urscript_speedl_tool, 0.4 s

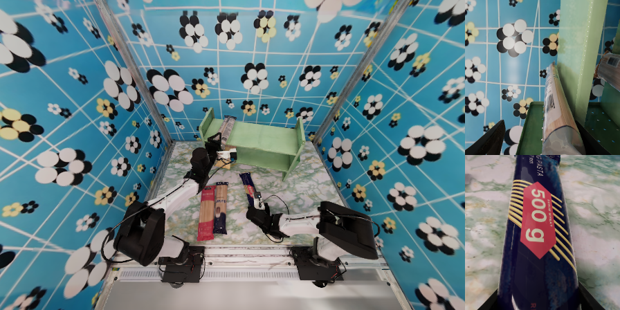R 120 777 274, -15 64 75, 98 0 19, 62. L -67 481 495, 34 -5 94, 2 100 5, 69. Camera 794, -1 77 64, 100 1 0

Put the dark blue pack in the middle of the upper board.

speedl(in_tool([0.002, 0.000, 0.001, 0.00, 0.01, 0.01]), a=5) # right
rq_move(155) # right
speedl(in_tool([-0.002, -0.003, 0.001, 0.02, 0.00, 0.01]), a=5) # left
rq_move(0) # left
